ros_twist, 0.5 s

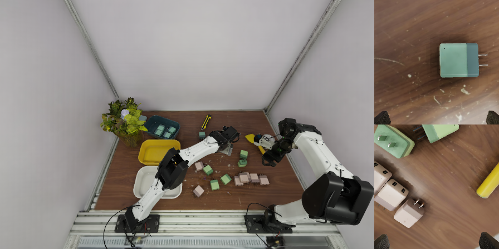R 270 -354 132, 3 6 -100, 68 -74 -2, 86. L 380 -129 64, 44 -19 -88, -40 -92 0, 88. Camera -49 58 799, 64 2 -77, 0 -100 -2

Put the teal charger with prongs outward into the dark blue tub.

right_twist: {linear: {x: 0.009, y: -0.002, z: 0.004}, angular: {x: 0.04, y: -0.02, z: -0.02}}
right_gripper: {position: 0.087}
left_twist: {linear: {x: 0.002, y: -0.039, z: -0.002}, angular: {x: -0.07, y: -0.16, z: -0.01}}
left_gripper: {position: 0.089}
